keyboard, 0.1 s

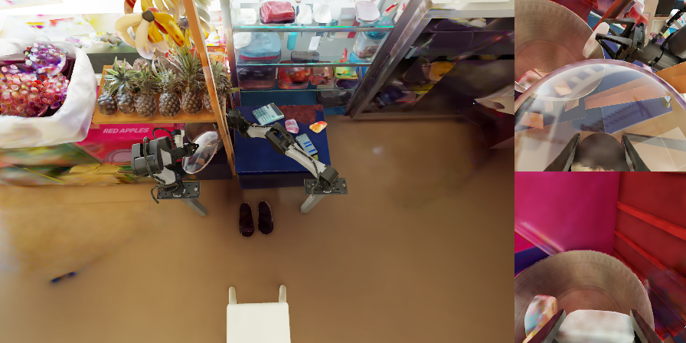R -244 1281 784, -85 31 44, 46 0 89, 57. L -335 1215 572, 55 57 61, 79 -59 -16, 40. Camera 1498, 0 94 33, 100 0 0

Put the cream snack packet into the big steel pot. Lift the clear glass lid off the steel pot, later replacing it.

R> f4 x41 L> x40
